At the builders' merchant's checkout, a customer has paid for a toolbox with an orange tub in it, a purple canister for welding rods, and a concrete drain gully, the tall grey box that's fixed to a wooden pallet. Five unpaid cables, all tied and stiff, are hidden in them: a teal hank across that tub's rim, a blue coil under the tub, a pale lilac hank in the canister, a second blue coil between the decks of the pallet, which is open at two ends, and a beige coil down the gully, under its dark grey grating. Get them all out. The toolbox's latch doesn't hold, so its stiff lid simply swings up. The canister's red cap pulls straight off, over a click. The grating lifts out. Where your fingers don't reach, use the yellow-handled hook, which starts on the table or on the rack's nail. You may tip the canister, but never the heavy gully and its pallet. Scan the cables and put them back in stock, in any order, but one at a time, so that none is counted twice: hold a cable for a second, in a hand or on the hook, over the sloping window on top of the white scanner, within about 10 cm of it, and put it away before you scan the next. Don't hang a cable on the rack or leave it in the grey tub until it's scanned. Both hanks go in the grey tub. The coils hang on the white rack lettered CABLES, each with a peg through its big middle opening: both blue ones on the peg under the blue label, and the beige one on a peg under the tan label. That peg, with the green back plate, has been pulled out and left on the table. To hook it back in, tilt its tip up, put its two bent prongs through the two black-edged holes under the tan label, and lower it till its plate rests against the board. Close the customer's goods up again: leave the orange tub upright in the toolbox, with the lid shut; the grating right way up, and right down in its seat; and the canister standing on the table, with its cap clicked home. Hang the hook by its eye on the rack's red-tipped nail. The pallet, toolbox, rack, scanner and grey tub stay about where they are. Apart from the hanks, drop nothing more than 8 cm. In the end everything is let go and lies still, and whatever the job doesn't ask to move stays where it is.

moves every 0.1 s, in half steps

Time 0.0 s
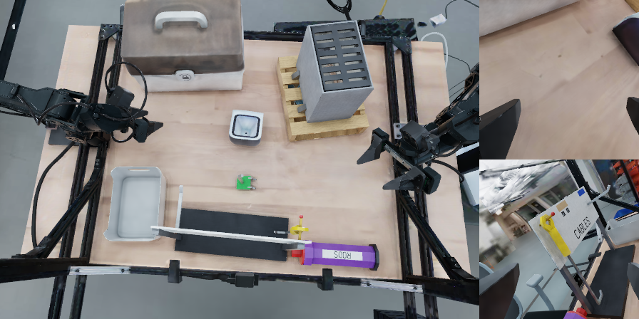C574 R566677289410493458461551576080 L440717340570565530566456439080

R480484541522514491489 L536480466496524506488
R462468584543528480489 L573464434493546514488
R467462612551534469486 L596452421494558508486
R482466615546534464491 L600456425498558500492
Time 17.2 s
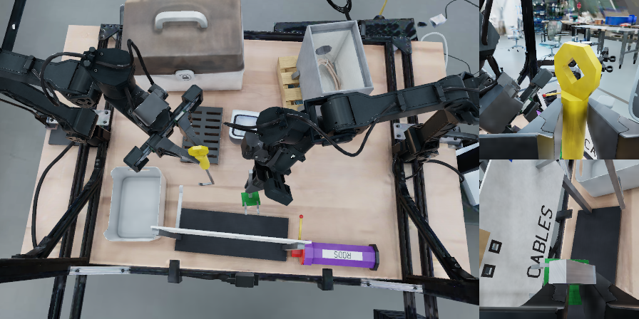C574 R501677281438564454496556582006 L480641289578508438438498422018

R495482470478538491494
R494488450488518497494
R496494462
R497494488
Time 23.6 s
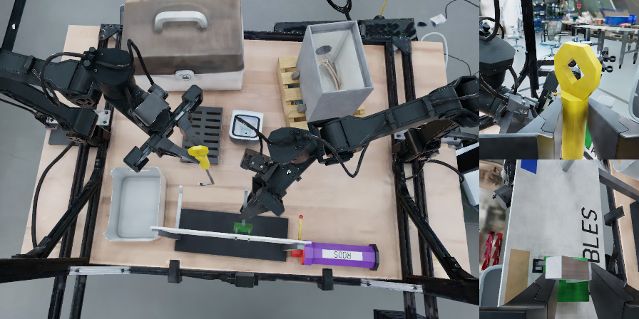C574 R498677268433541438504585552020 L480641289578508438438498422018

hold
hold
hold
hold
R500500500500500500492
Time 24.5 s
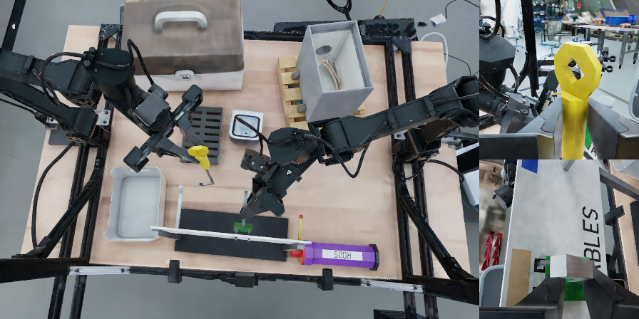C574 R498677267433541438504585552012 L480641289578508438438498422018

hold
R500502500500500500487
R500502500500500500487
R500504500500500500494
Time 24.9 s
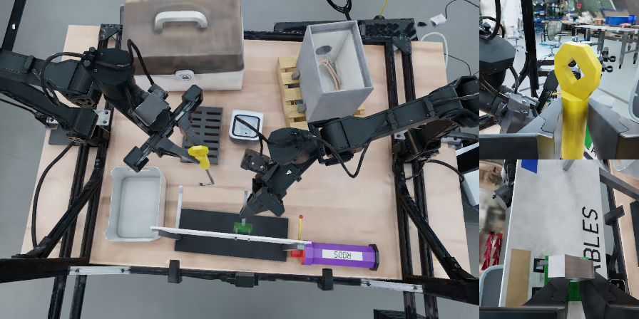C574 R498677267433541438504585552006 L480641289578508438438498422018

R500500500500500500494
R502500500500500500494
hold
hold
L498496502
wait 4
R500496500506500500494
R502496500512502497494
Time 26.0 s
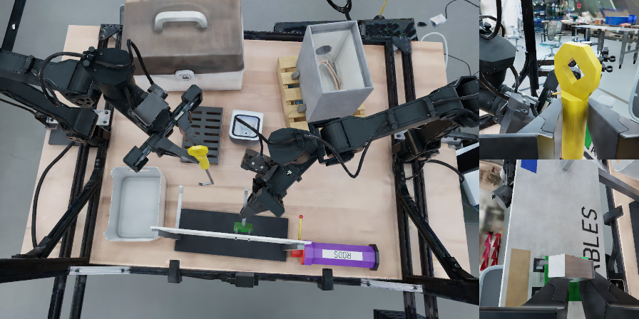C574 R498677267433542439505585552006 L479640289578508438438498422018

R502492498516502497494
R500492498516502499494
R500496496500502502494
R498502494486500503494
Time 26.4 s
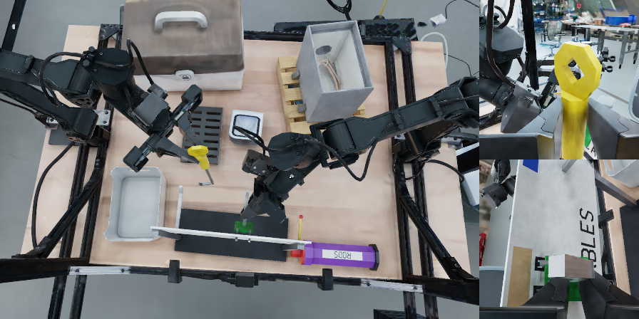C574 R499676267432546443506581558006 L479640289578508438438498422018

R498506494486500501494
R500506496486498501494
R500506496482498503494
R500504498484500503494
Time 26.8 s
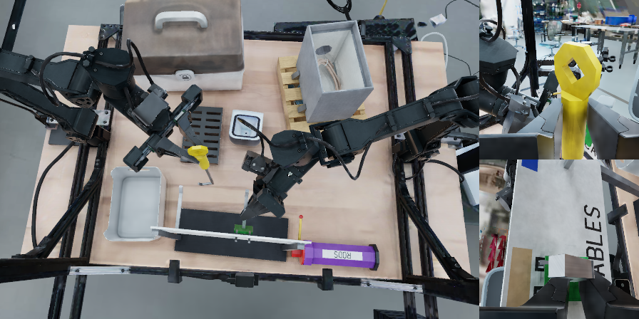C574 R499677266432538437505588548006 L479640289578508438438498422018

R500504496484500503494
R500506496482500501494
R500506496486500501494
R498506498484500501494
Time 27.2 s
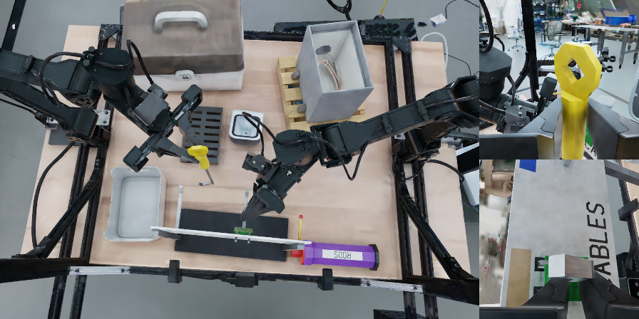C574 R499678266431531434504592539006 L479640289578508438438498422018

R498506498482498503494
R500506498486500503494
R500504496486500503494
R498504496482500503494
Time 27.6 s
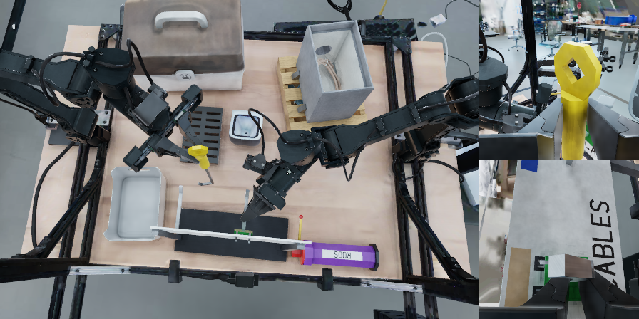C574 R498679265431522431503596529006 L479640289578508438438498422018

R498504498484500501494
R500506498484500501494
R500506496482500503494
R500506496486500503494
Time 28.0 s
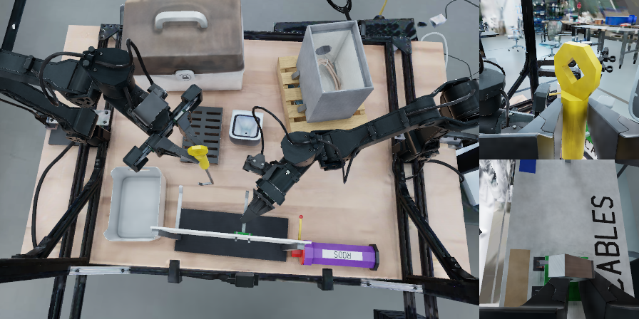C574 R498680264431513429502599517006 L479640289578508438438498422018

R500504498494500500494
hold
hold
hold
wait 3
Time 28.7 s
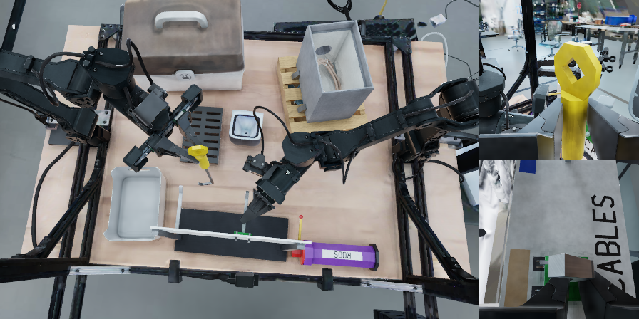C574 R498680264431512429502599515007 L479640289578508438438498422018

R500500500500500500530
R500498500500500500530
R500500500500498500523
R498498500500500502505
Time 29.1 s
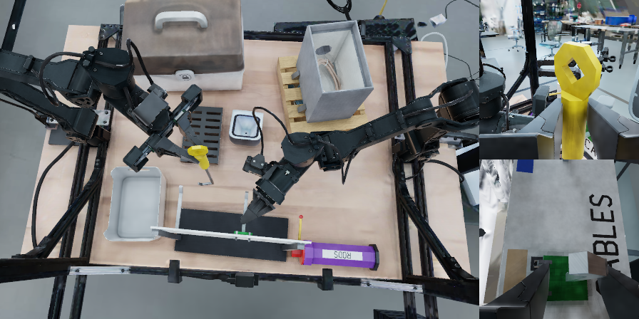C574 R498680264431513429502599515034 L479640289578508438438498422018

hold
hold
hold
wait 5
R534498534 L515496555506474492490
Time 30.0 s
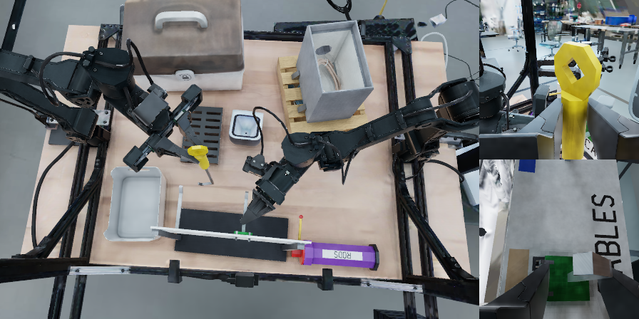C574 R499680265431512429502599515034 L480640291579508439439499421018

R567496567 L527490609511450483490
R560492573516516503500 L531490639510438490490
R537488560532532506500 L525492639504438500490
R509484558547544510500 L535496634493440512490
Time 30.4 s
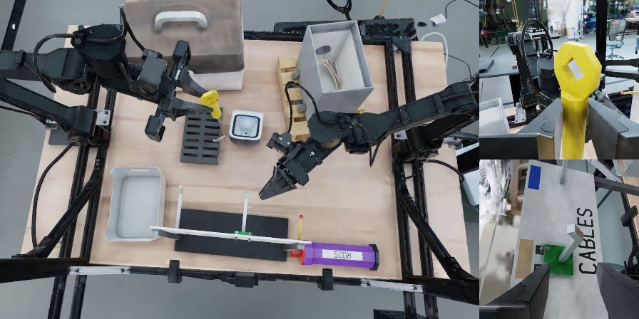C574 R508678277424517438501597525034 L485639313595506471471507405018

R493482560551548512500 L548500632485442521490
R481474565553548509500 L532502577489466515490
R479468569554548507500 L509502524496488504490
R478462575554548505500
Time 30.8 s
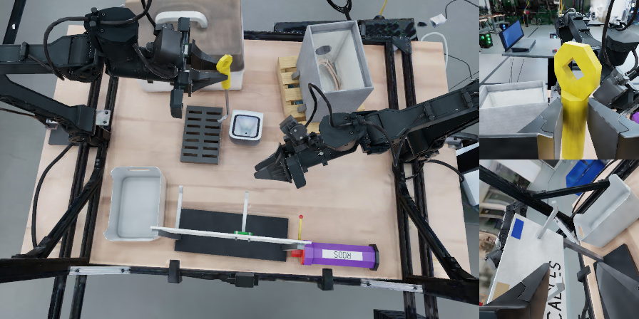C574 R504673292406528479510579561034 L492639329599513496496499400018

R478456577554546503500
R480452575554546499500
R482450575554546497500
R487444569554548495500
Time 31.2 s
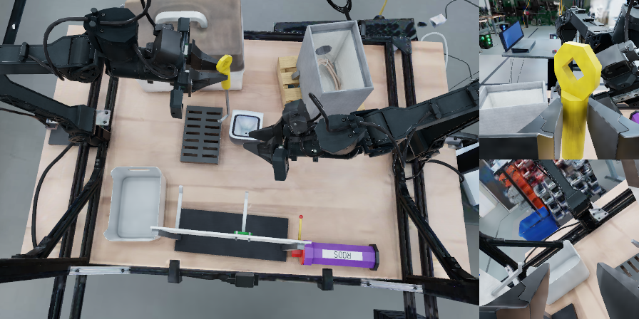C574 R500662307406528520532551580034 L492639329599513496496499400018

R489442567552548493500
R493440558552548489500
R497442554549548488500
R504444540549550484500
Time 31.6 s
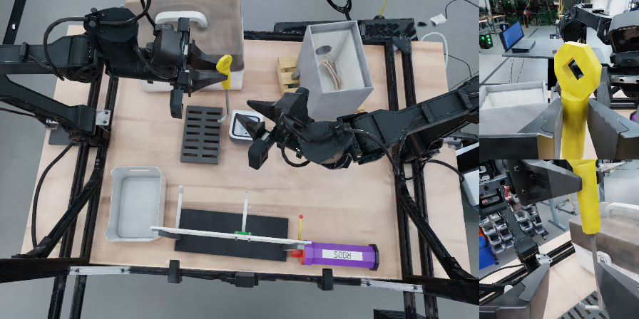C574 R498652318418521554557523579034 L492639329599513496496499400018

R508448534547550482500
R507470516527530489500
R502492506510510496500
hold
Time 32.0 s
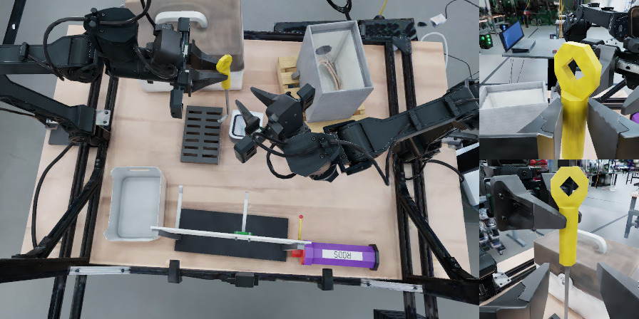C574 R500645323433513574574502567034 L492639329599513496496499400018

hold
hold
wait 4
R475506527
R451512554498498500500
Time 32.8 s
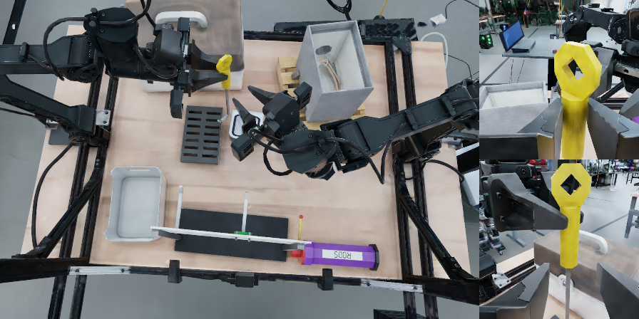C574 R497646326434513574574502567034 L492639329599513496496499400018

R451508558
R462504542
R479502521
R492500506
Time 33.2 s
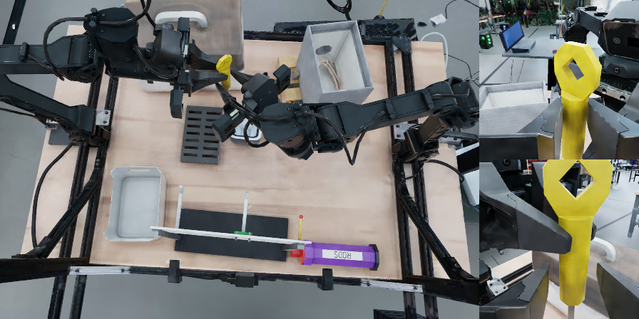C574 R490648334433514573574502568034 L492639329599513496496499400018

R500498498500498502465
R500496498500498502465
R500498500500500500477
R500498502500500500483
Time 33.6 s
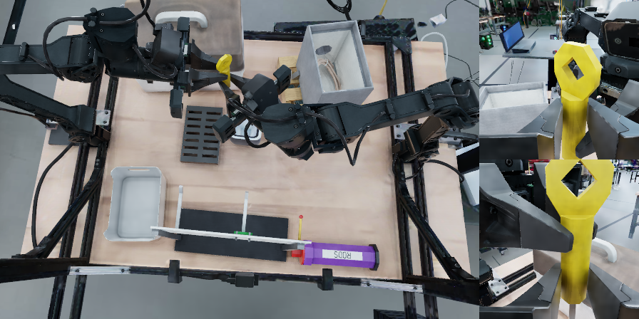C574 R490647333432513572573502568017 L492638329599513496496499400018

R500498500500500500483
R500500500500500500483
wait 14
L500500500500500500523
L500500500500500500523
L500500500500500500519
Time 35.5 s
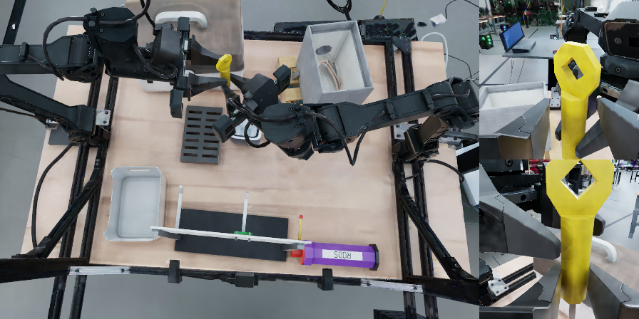C574 R490647333432513572573502568017 L492639329599513496496499400038

hold
hold
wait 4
L460496502
L418492506
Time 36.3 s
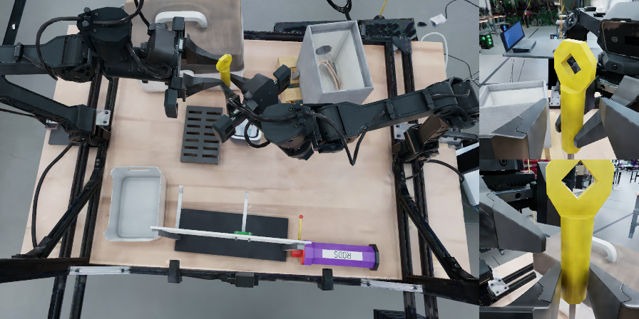C574 R490647333432513572573502568017 L487638329599513496496499400040

L405518515503498514500
L409548518505498528500
R511518487509484480490 L413572524504494540500
R523536473518468459490 L417578530500488542500
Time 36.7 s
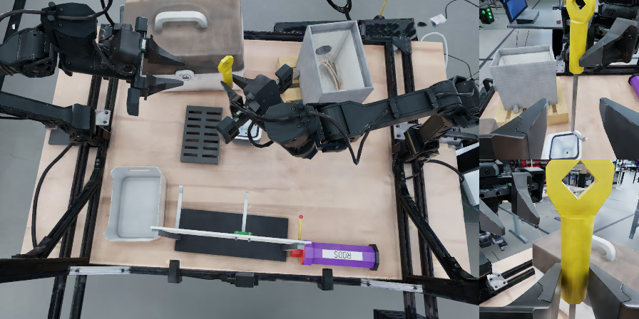C574 R492649332429516569569494572017 L468647333595532499499501400040

R530550462524458449490 L417580532498484544500
R534554458524458449490 L417580530498484542500
R540560450522456451490 L415580526496484542500
R543564444522454453490 L415580524496484544500
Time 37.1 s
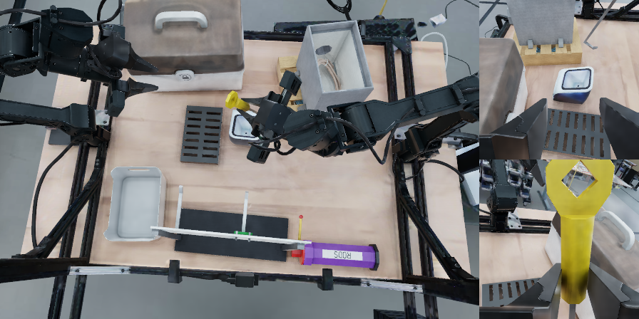C574 R499660323420534549536463585017 L452663338580559508510499401040

R549570438520452455490 L413580518496484546500
R553572435520452455490 L413580514494484546500
R559578429520450455490 L448548507495490526500
R563580427520448455490 L482516503498496510500
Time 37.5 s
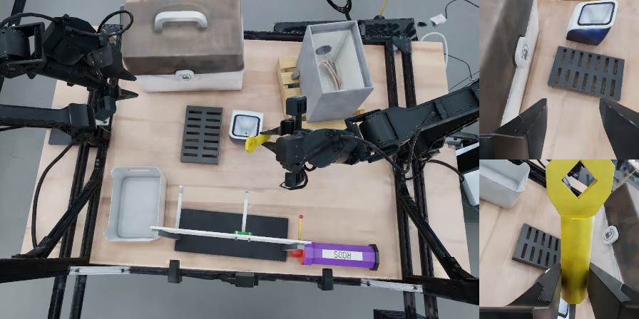C574 R510675310420554527492446584017 L439675341563577512519501402040

R567584427518448457490
R571584428518450457490
R575586434520450457490
R577588436520450457490
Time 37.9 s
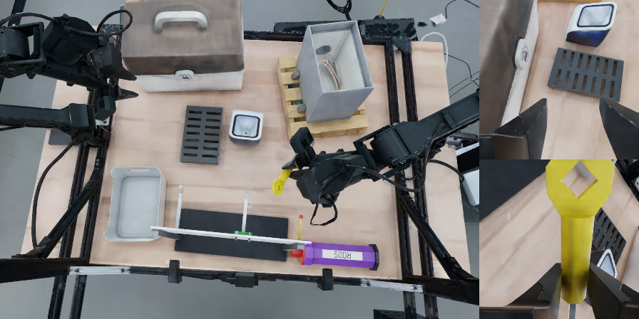C574 R525692295433574509448445566017 L439674341563577513519501402040

R577590446520452457490
R578590454522452459490
R580592466524450457490
R581590472524450457490
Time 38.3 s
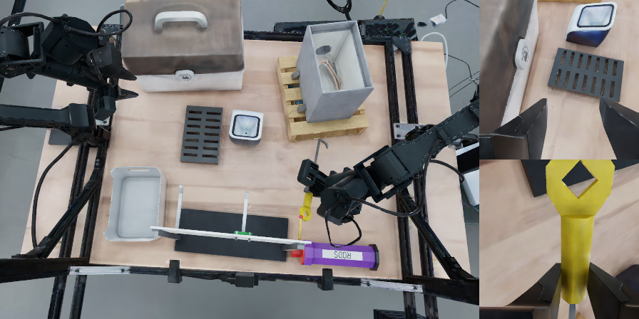C574 R541709287456590503416458535017 L439674341563577513519501402040

R581586486524452455490
R584584492522452453490
R584580504520454453490
R585576510520454453490
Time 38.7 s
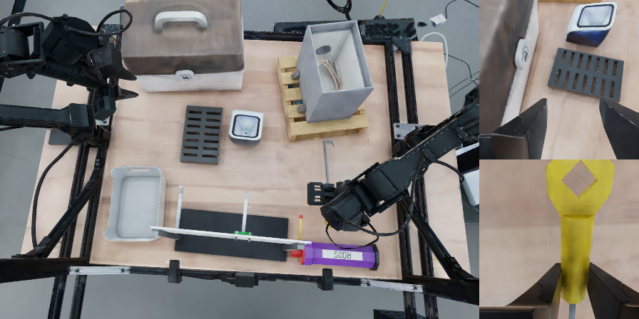C574 R555724286481598506402481504017 L439674341563577513519501402040

R551546510513472471490
R516514503504490490490
hold
hold
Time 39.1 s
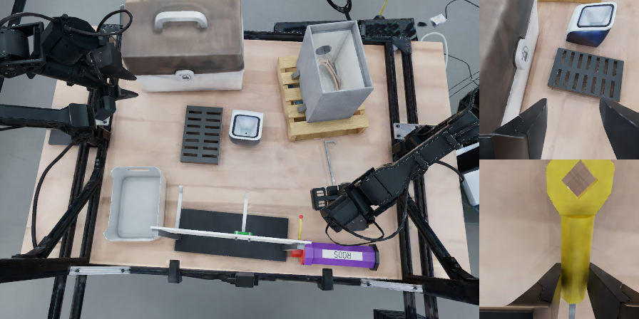C574 R562730287493599510401494491017 L439674341563577513519501402040

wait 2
R497500526504502502490
R497502552508504504490
R494502574506502504490
R494502580
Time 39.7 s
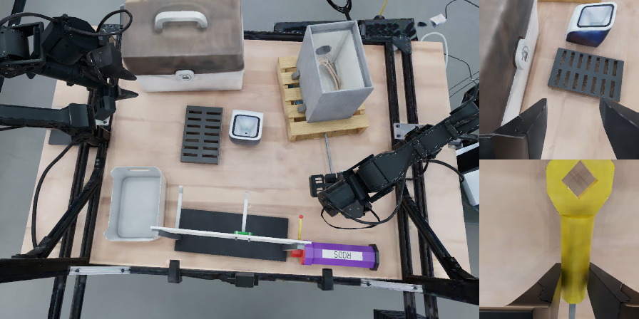C574 R561730295491599513401492493017 L439674341563577513519501402040

R492500580
R494502578
R492500574500500506490
R493502570499500514490
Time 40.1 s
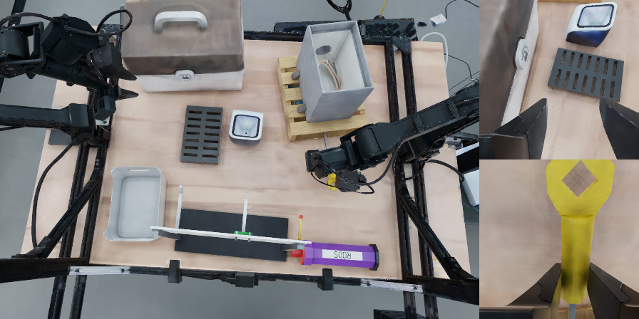C574 R559730313488598513401489493017 L439674341563577513519501402040

R494500550492502538490
R494500534487504559490
R493500524485504567490
R491498526483504569490
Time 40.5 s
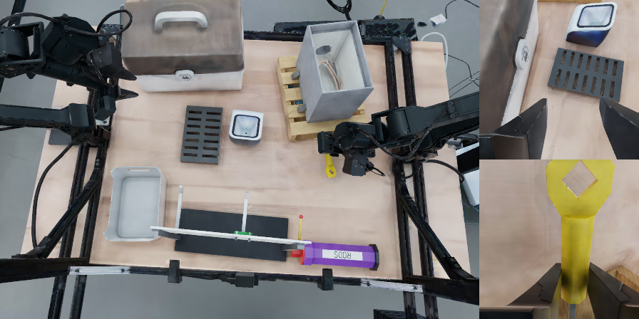C574 R557729321451587505413451498017 L439674341563577513519501402040

R497500516490500541490
R498500504497500512490
R503500474
R506502450
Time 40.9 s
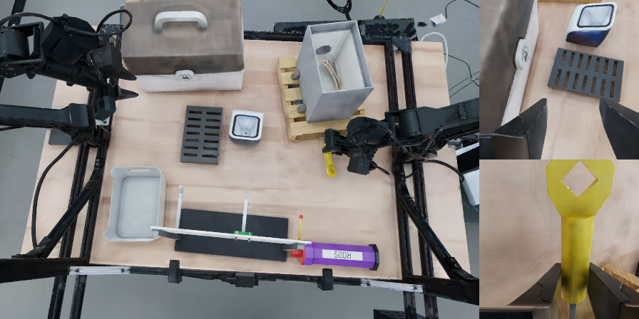C574 R557729318441581502419441499017 L439674341563577513519501402040

R505500440
R507500438
R507500438
R507500438
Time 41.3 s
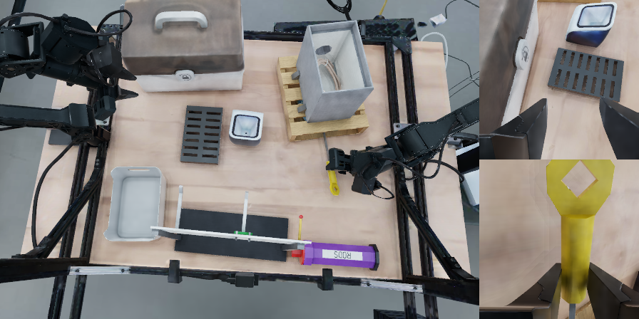C574 R558729306441581503419441499017 L439674341563577513519501402040

R507498438496500500490
R507496434
R507492432492500500490
R507488430490500498490
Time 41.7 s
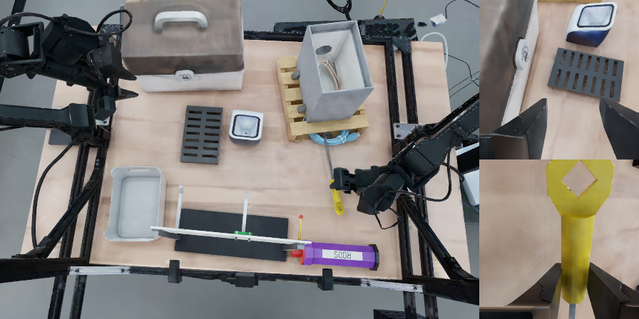C574 R560728294441581500419441500018 L439674341563577513519501402040

R507484430486502499490
R507482430486502499490
R509482429486500499490
R509484429486498499490
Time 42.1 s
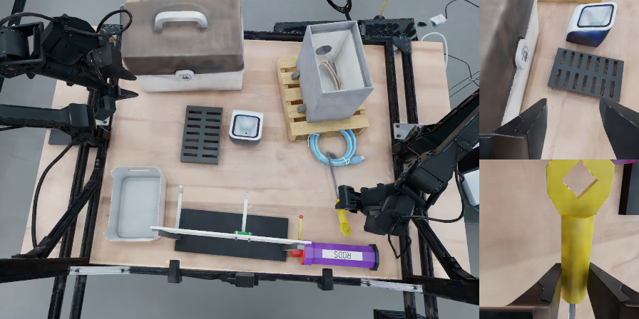C574 R561725278442581491418443507018 L439674341563577513519501402040

R507486434488500499490
R507486434490500498490
R507486434490500498490
R507488436490500498490
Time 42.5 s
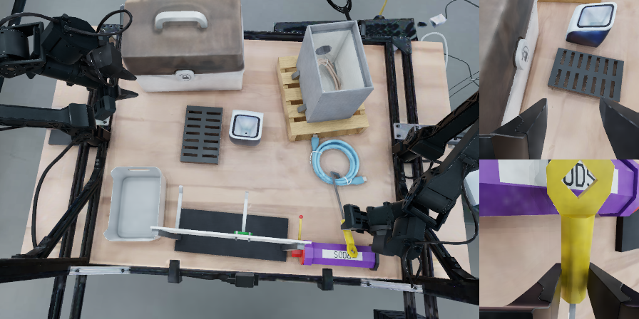C574 R563722264443581485418444511018 L439674341563577513519501402040

R504494462
R501498488
hold
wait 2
R498470510506500500490
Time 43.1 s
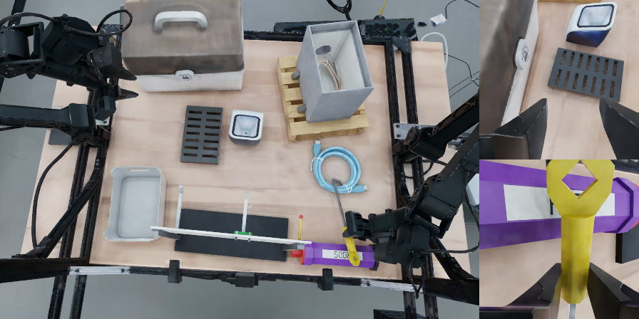C574 R563721261443581484418445512017 L439674341563577513519501402040

R497442522514500501490
R486414535500514508490
R474400541485528513490
R464392550469540518490
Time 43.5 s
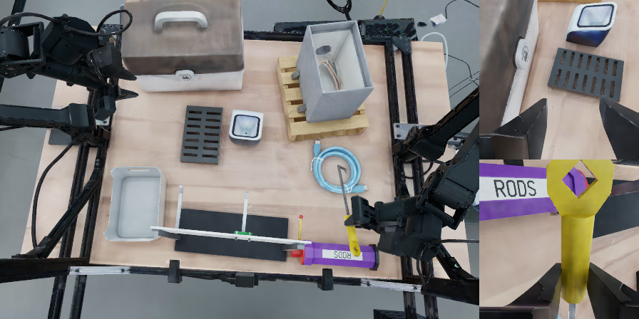C574 R561706267439578489421441520017 L439674341563577513519501402040

R463388554459544520490
R463390564453546522490
R465392566453546524490
R471394571453546524490
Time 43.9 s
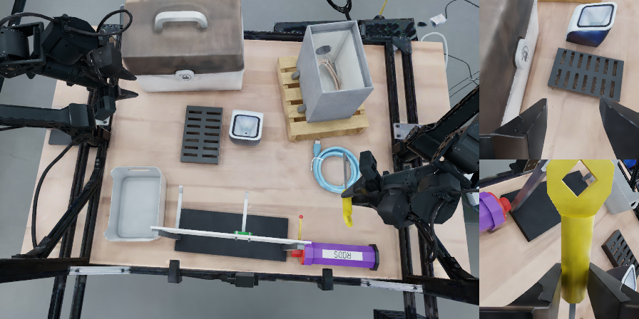C574 R552681281423562489446444564017 L439674341563577513519501402040

R476396575453546524490
R482398583455544526490
R486400587457544528490
R492404590459544528490
